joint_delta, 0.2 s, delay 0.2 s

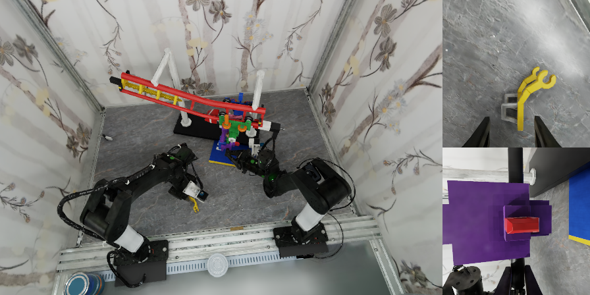R joints 27 94 22 63 -23 84, 322 -67 129, 63 76 -17, -7 -16 -98, 14. L joints -36 94 57 -53 16 91, 196 109 53, -16 -21 -97, -79 62 -1, 45. Camera -129 -4 961, 50 -3 -86, -10 -99 -2

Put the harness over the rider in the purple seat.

R500500500500500500486 L491515496513500498501
